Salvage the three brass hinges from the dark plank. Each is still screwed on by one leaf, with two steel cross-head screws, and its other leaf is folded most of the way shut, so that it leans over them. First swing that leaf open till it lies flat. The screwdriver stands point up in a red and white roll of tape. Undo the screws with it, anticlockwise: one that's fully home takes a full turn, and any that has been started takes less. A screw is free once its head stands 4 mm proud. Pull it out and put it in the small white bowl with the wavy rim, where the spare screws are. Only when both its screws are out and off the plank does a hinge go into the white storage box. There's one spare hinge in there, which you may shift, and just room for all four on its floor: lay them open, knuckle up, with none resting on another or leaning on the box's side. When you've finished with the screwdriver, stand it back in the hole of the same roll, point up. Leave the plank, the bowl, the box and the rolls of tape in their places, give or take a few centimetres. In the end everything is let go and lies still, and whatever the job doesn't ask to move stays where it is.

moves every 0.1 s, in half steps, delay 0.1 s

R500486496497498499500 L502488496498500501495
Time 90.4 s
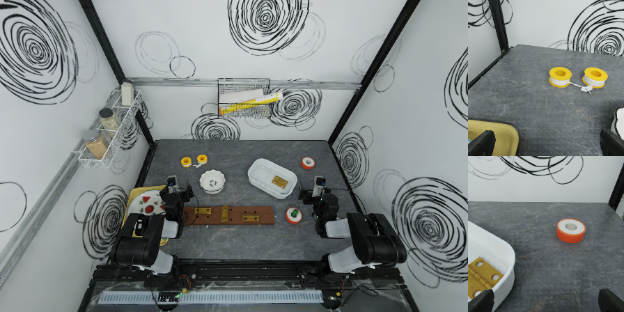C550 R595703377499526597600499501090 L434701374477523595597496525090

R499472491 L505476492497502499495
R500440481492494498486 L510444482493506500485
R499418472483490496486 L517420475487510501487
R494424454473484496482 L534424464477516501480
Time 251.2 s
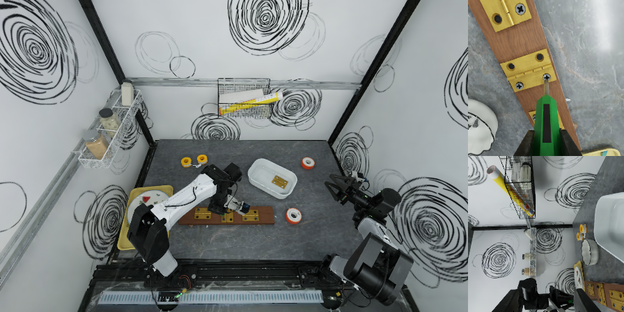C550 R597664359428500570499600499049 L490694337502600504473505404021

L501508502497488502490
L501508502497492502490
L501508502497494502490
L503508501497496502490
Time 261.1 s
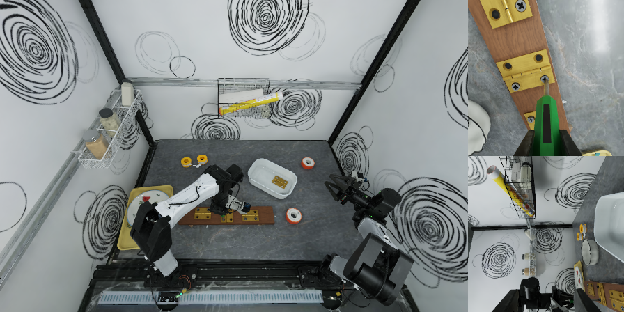C550 R597664359428500570499600499049 L491697337499600502477502403021

L501502502
L501508502497498502490
L501514502
L501514502495498503490
L499510498
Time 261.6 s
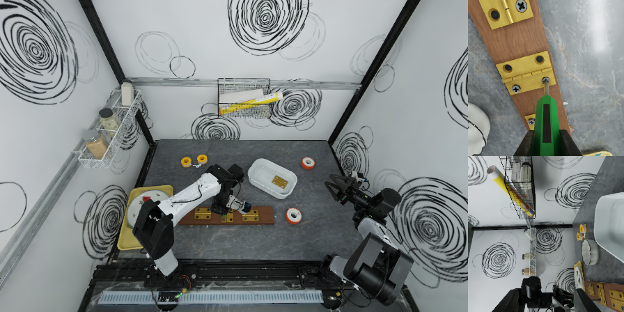C550 R597664359428500570499600499049 L491698337498600501477501403021

L499508498
L499508498
L499508498
L499508498
L499508498
L499508498
L499508498
L499508498
L499508498
L497508499
L497508502500498500490
L497508502502454499490
L496508500500408500490
L497508499500372500490
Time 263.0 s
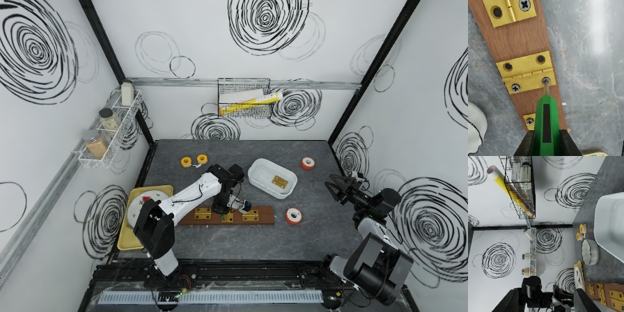C550 R597664359428500570499600499049 L491698338498600501487500401021

L496508498500354500490
L498508497502344499490
L498510497502340499490
L496510498502338499490
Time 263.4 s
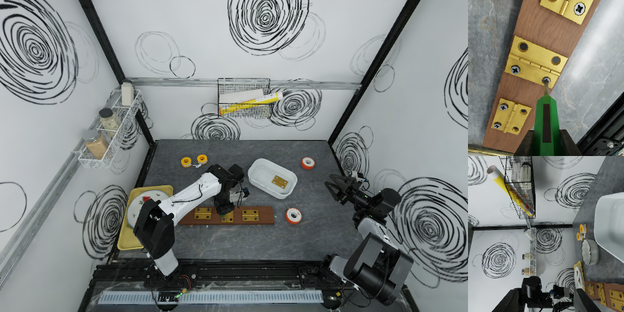C550 R597664359428500570499600499049 L491698338497600499551501414021

L495510496500336500490
L496510498501336502490
L498510497501336502490
L498510497501336502490
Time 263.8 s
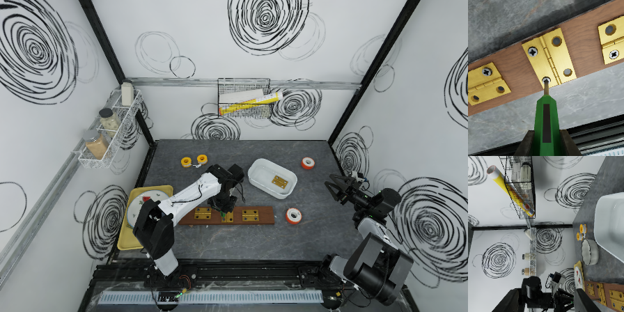C550 R597664359428500570499600499049 L490697337498600498597502475021

L498510497501336502490
L497512499501336502490
L497512499499336503490
L497512499499336503490
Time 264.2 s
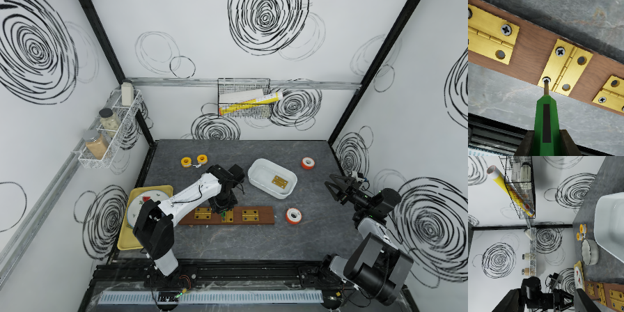C550 R597664359428500570499600499049 L490697336499600497586502550021

L498512501499336503490
L499512503502382503490
L498512501500426504490
L498512501500462504490
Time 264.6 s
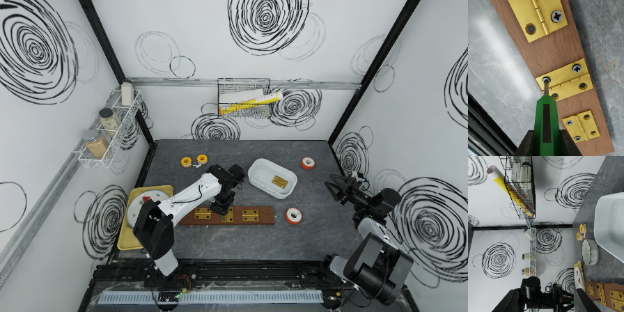C550 R597664359428500570499600499049 L491697336501600497535502594021

L498512501500482504490
L500512500499492503490
L499512498
L497512499
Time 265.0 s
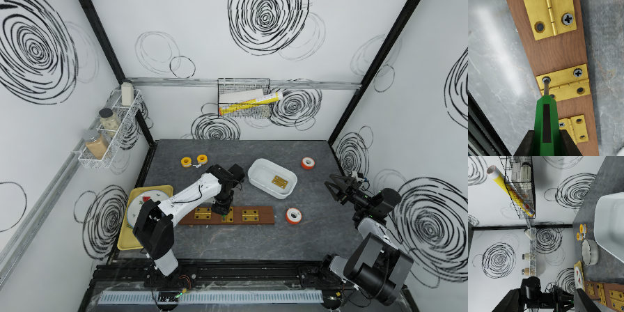C550 R597664359428500570499600499049 L491697336501600497524502597021

L498512501
L498486501
L498458501
L497460499
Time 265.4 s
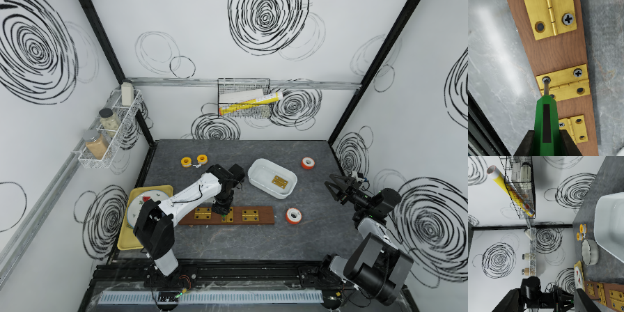C550 R597664359428500570499600499049 L491697336501600497523503597021

L493466497
L486482490500538504490
L482488488502576506490
L485488491503608505490
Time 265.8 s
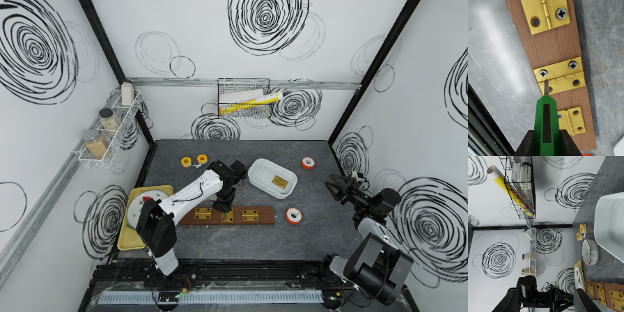C550 R597664359428500570499600499049 L492694337501600496530503595021

L486488493504624502490
L485488491504632502490
L483488492504638502490
L483488492504640502490
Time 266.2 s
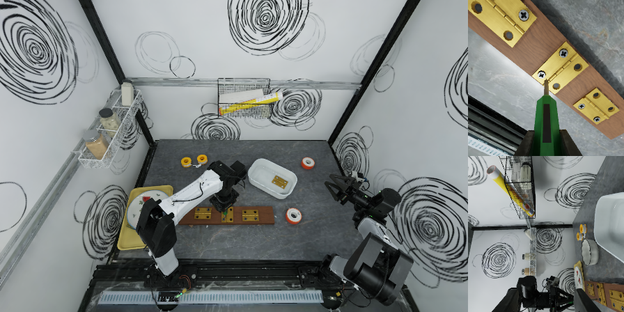C550 R597664359428500570499600499049 L492694337500600496576502565021

L480488491504642502490
L481488493504642502490
L480488494504640502490
L480494491507602500490
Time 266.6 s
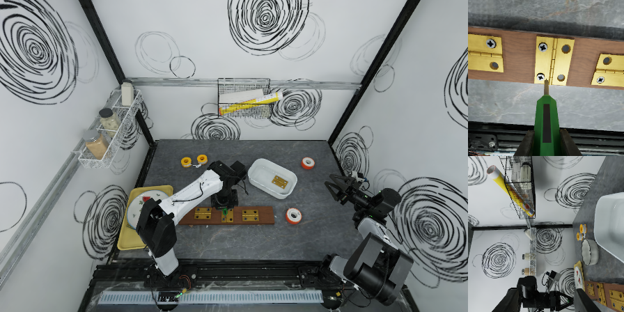C550 R597664359428500570499600499049 L492694337499600496600501504021

L479498490512564497490
L479500490514534496490
L486490500515518493490
L493482507515510493490
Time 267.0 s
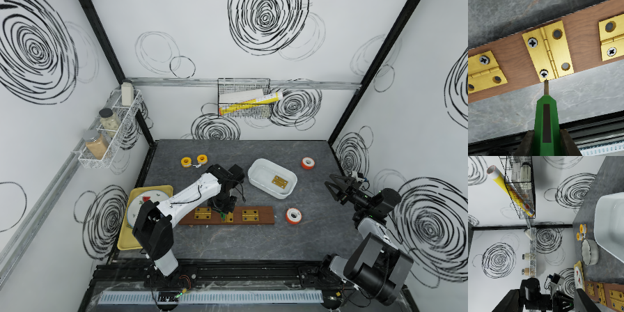C550 R597664359428500570499600499049 L490696335498600496596501472021

L494484509513506494490
L493486507511504498490
L492486505511504498490
L491486504511502498490
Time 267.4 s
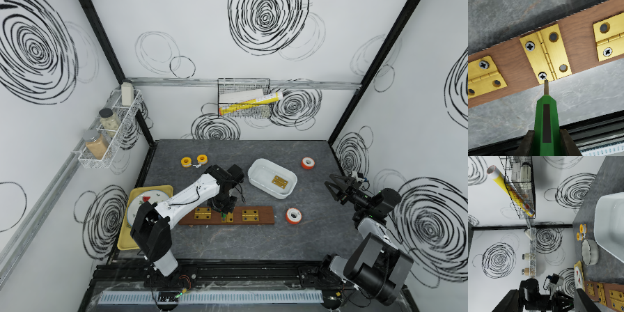C550 R597664359428500570499600499049 L491696335500600498595500469021

L491486504511502498490
L491486504509502499490
L489484505509502499490
L489484505509502499490
L489484505509502499490
L491484504509502499490
L491484504509502499490
L491486504509502499490
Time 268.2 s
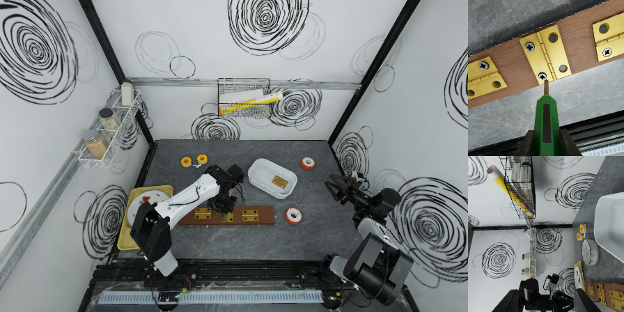C550 R597664359428500570499600499049 L491696336500600498595499469021

L491488504509502499490
L491488504509500499490
L491488504507500500490
L491490504507500500490
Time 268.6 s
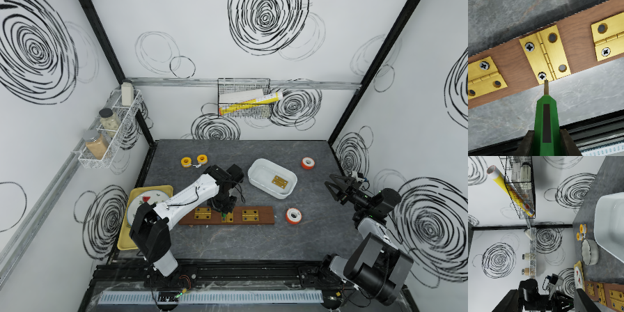C550 R597664359428500570499600499049 L491695335501600499595499469021

L491490504507500500490
L491490504507500500490
L491490504507500500490
L491490504507500500490
L491492504507500500490
L493496504
L495500503
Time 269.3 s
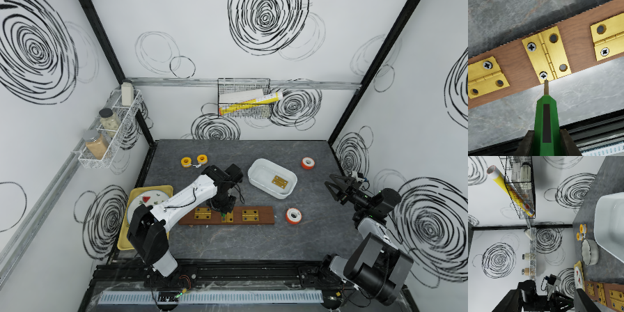C550 R597664359428500570499600499049 L490694335501600501595499469021

L498502504
L498504504
L498502504
L498502504
L499508506499492503490
L500512507498484504490
L500512507497484502490
L500512507497488502490
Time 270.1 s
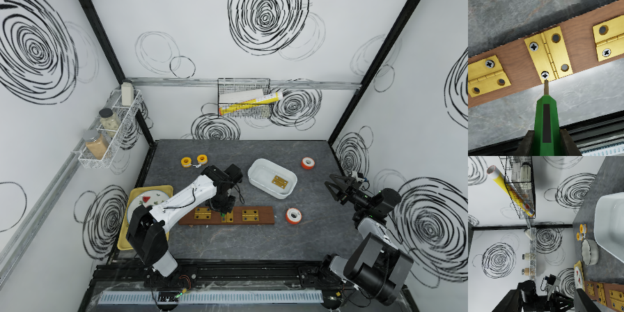C550 R597664359428500570499600499049 L490693335501600502596500471021

L500512507497492502490
L500512507498494504490
L500512507498496504490
L502512506497496502490
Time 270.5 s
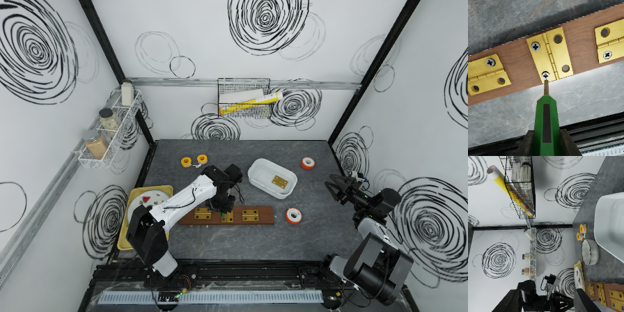C550 R597664359428500570499600499049 L490693336501600502596500473021

L502512506
L502512506
L502512506
L502512506
L502510506
L500506504
hold
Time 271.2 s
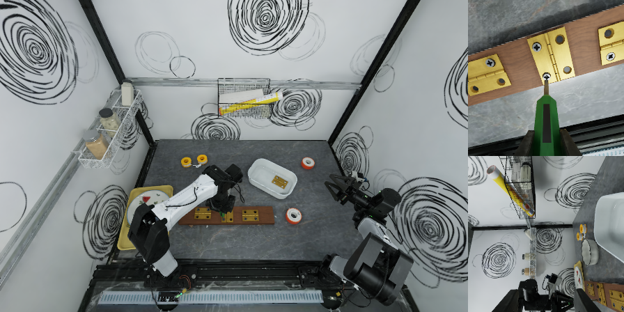C550 R597664359428500570499600499049 L490695336500600500597500474021

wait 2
L504500500
L506502498
L507504500498500501490
L507504500
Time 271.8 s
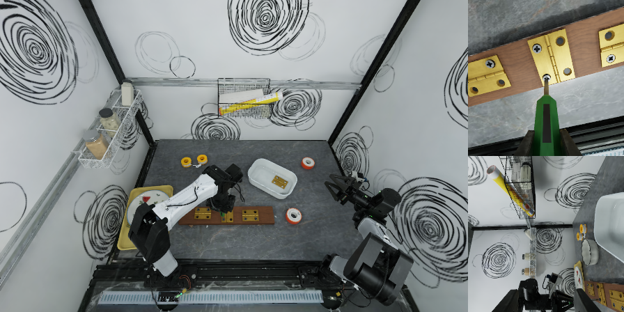C550 R597664359428500570499600499049 L490695336500600500597500475021

L504506500
L506504501498502501490
L504502500
L506504498
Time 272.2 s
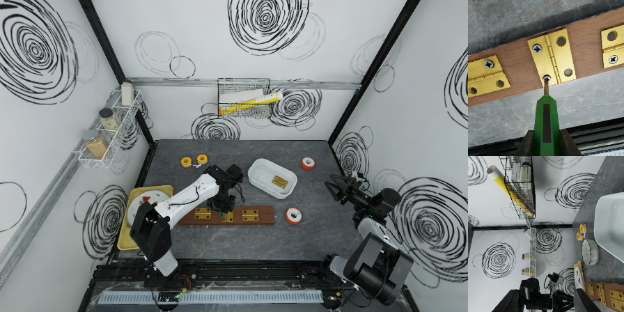C550 R597664359428500570499600499049 L490696337499600499597501476021

L506508498498502504490
L504514500496502505490
L504512500496502505490
L502508499
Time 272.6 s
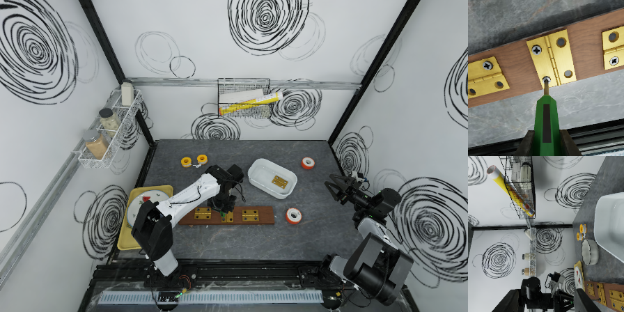C550 R597664359428500570499600499049 L490697337498600499597501476021

L502508499
L502508499
L502508499
L502508499
L502508499
L502508499
L502508499
L501508497
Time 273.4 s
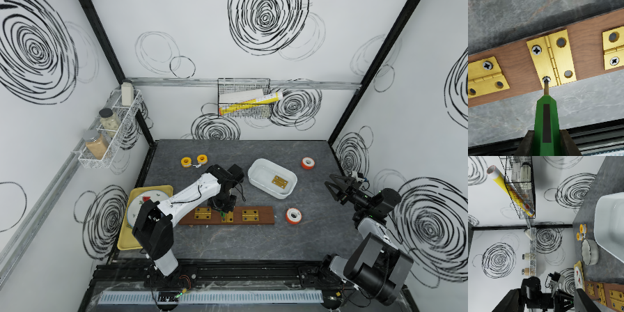C550 R597664359428500570499600499049 L490697337498600498597502476021

L502508499
L498508501
L497510502500500500490
L498510501500458500490
L500508500500420500490
L499510498500386500490
L499510498499370503490
L499510498499362503490
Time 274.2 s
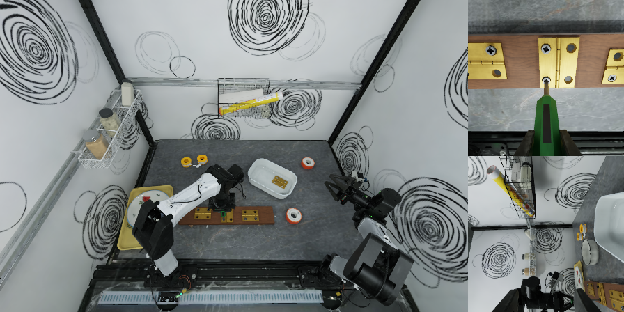C550 R597664359428500570499600499049 L490697337499600497599502511021

L499510498499356503490
L498510501499354503490
L499510503499354503490
L499510503500394504490
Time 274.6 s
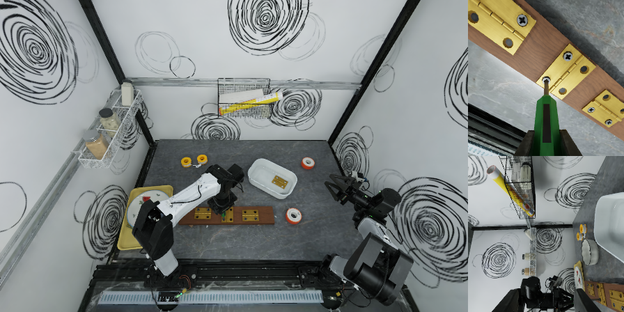C550 R597664359428500570499600499049 L490697336501600497570502571021

L498510504500434504490
L498510504500466504490
L498510504500484504490
L497510502500492504490
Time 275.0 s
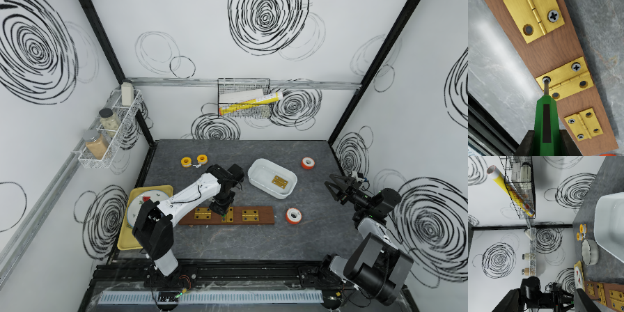C550 R597664359428500570499600499049 L491697336501600497542502591021

L497510502500496504490
L497510502
L498510504
L497484502
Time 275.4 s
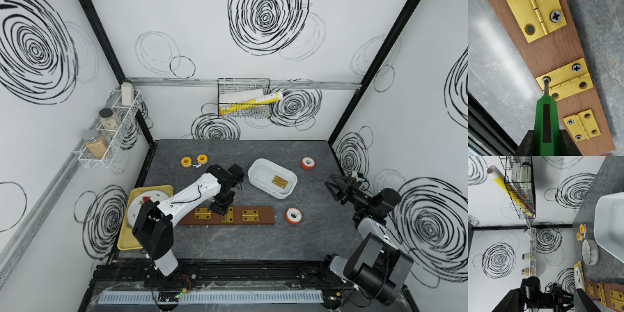C550 R597664359428500570499600499049 L491697336501600497540502592021

L497456502
L497458502
L493464497
L488482489500542504490
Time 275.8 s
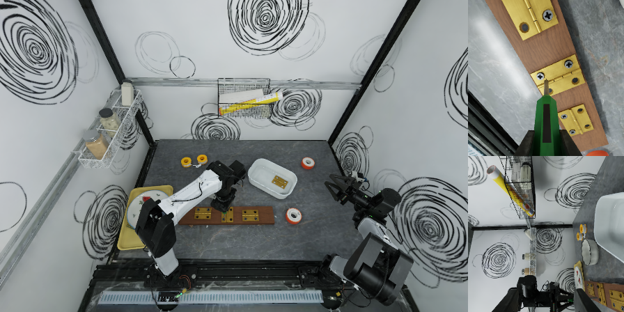C550 R597664359428500570499600499049 L492694338502600498540501592021

L486490485499584506490
L487490487500620504490
L487490487499638503490
L486490485499648503490
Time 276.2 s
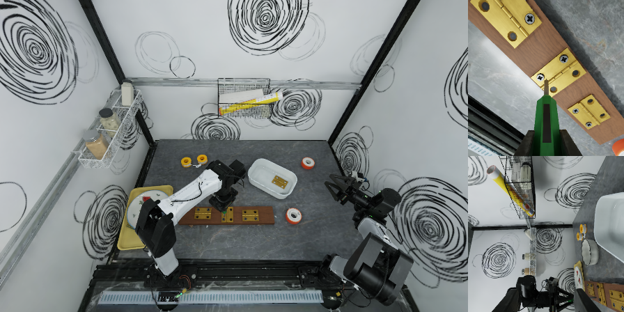C550 R597664359428500570499600499049 L491693338500600498569501573021

L486490485499652503490
L486490485499656503490
L486490485499656503490
L487490487501656502490
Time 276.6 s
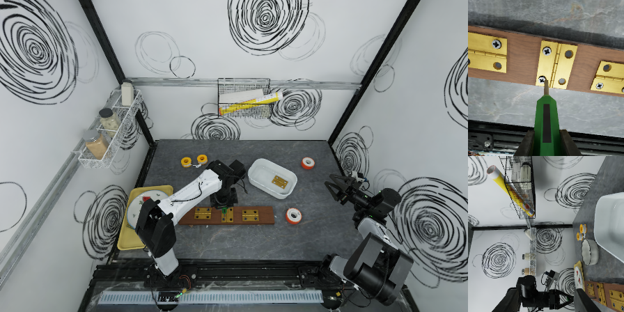C550 R597664359428500570499600499049 L491693338499600498599501510021

L485490488501656502490
L486490490501656502490
L485490491501656502490
L485490491500656500490
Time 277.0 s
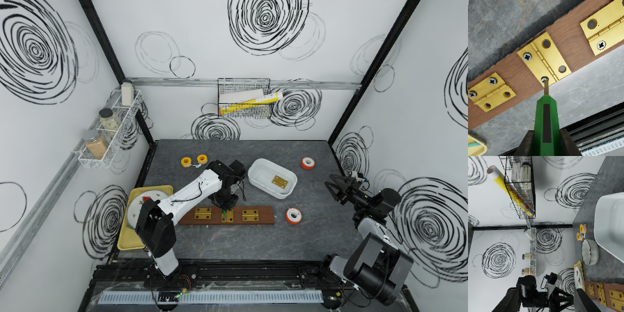C550 R597664359428500570499600499049 L492693339498600499581501441021

L486490493500656500490
L487490494500656500490
L488490493500656500490
L491488494499656498490
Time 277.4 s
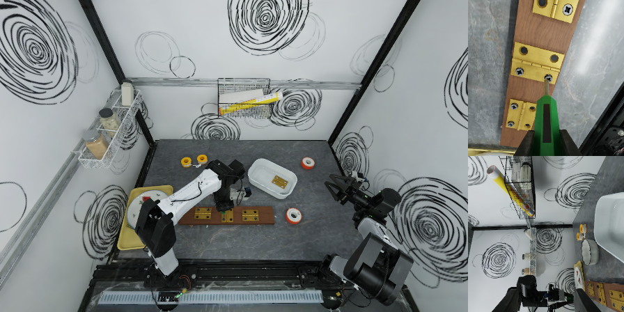C550 R597664359428500570499600499049 L491693339498600500520501402021

L493488493499656498490
L508488495499618498490
L526488495499578498490
L556488498499550498490
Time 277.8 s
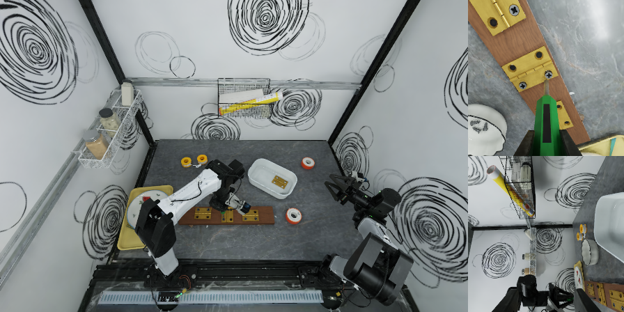C550 R597664359428500570499600499049 L491693339498600501457500410021

L580488499499538498490
L571488495498528497490
L564488492498522497490
L553486490496518498490
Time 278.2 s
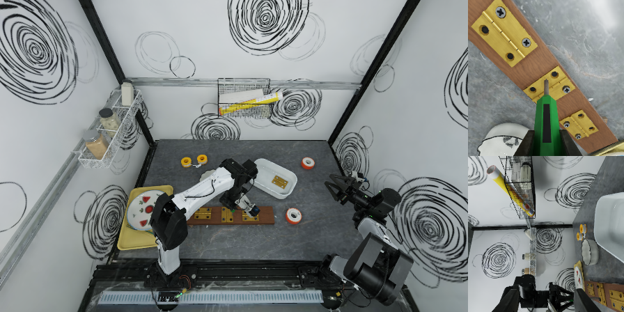C550 R597664359428500570499600499049 L503693341498600502441501420021

L552484493496516498490
L547488489496514498490
L536490486496512500490
L528488484496510500490
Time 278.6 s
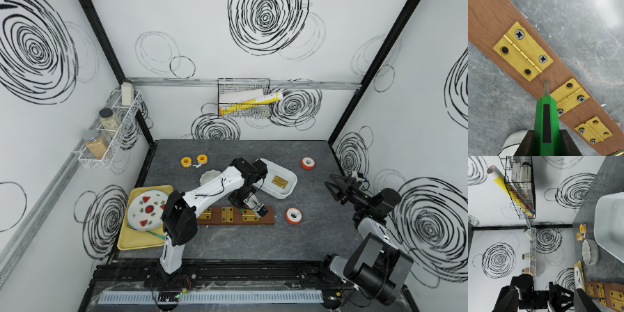C550 R597664359428500570499600499049 L511693342499600503436501423021

L525488487494510499490
L519488485496508498490
L513488487496508498490
L505494482498506497490
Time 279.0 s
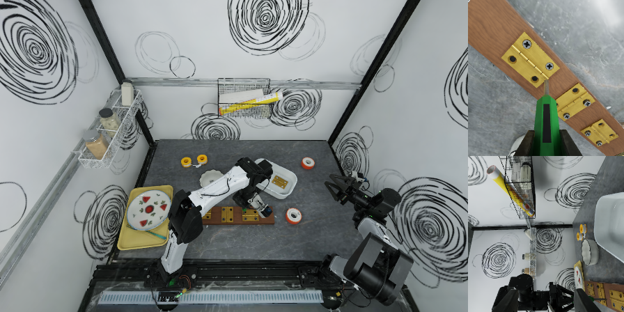C550 R597664359428500570499600499049 L515693342499600503434501425021

L501498483500506493490
L497504481503506491490
L498496482503506491490
L504476488506506487490
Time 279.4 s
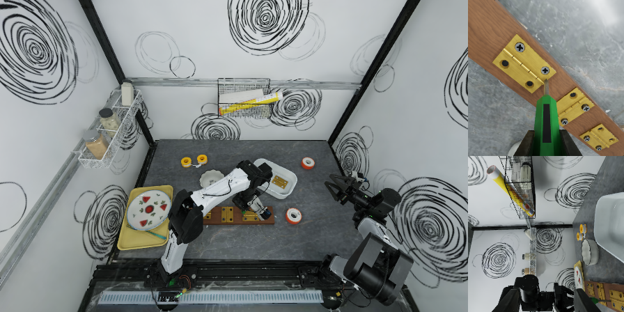C550 R597664359428500570499600499049 L514697341497600501433499425021

L508474490504504488490
L505478490503504491490
L503476486502504492490
L503476486502504492490
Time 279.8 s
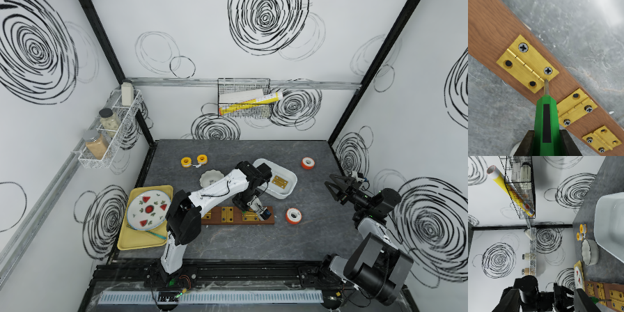C550 R597664359428500570499600499049 L515697341499600503433502426021

L502476484502504492490
L502476484502504492490
L502476484502504492490
L503474486502504492490
L501474487502504492490
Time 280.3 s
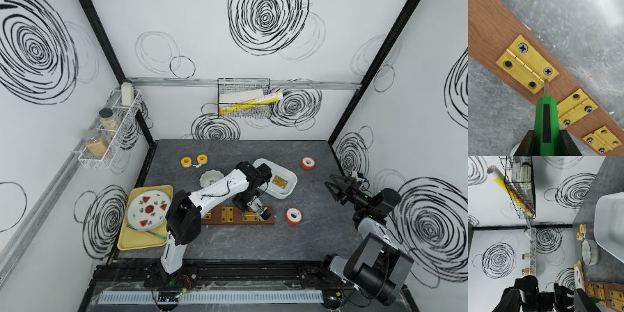C550 R597664359428500570499600499049 L515697341499600503433502426021

L502476489500504493490
L502480489500504493490
L502484489500504496490
L502484489500504496490
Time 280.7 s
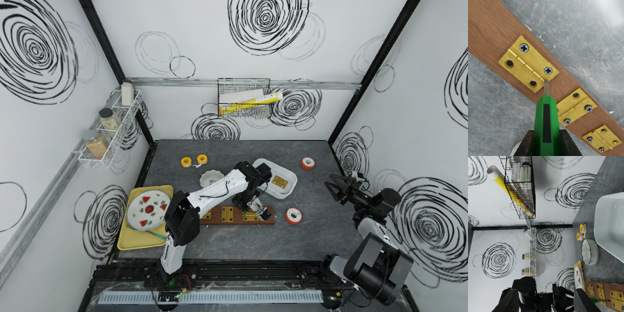C550 R597664359428500570499600499049 L515696341500600504433503426021

L502484489500504496490
L502484489500504496490
L501482490498504494490
L501484490500502496490
L502486492
L500490493
L500492493
